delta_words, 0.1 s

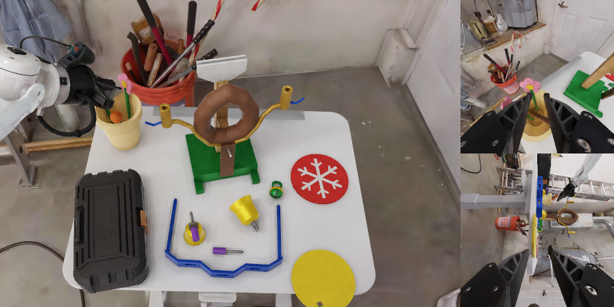R 264 851 190, -48 5 87, -3 -100 4, 32. L -224 684 617, 46 68 57, 78 -1 -62, 27. Camera 868, 3 83 56, 100 -3 0

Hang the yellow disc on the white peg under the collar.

R left 1 down 7 away 1 tipaway 1 tipleft 1 close 1 L right 0 open 2
